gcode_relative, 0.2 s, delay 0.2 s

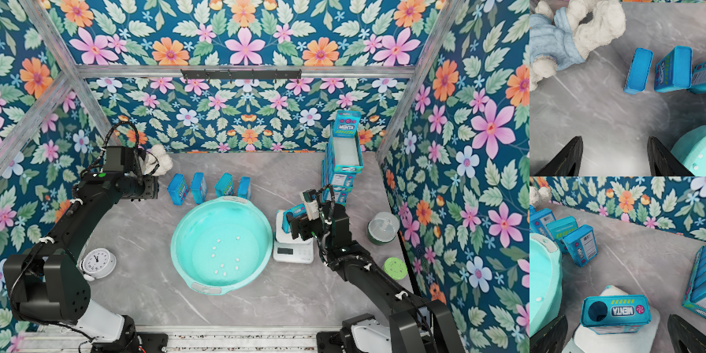R 344 -180 160, 80 40 -45, 45 -90 -1, 92. L 414 306 196, 57 1 -82, 1 -100 -1, 59. Camera -112 -61 905, 63 -1 -78, -1 -100 0

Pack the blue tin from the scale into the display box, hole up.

T1 G91 G1 X-0.1 Y0.2 Z0.4 A0.0 B0.0 C0.0 S93.6
T2 G91 G1 X0.0 Y0.0 Z0.0 A0.0 B0.0 C0.0 S59.6
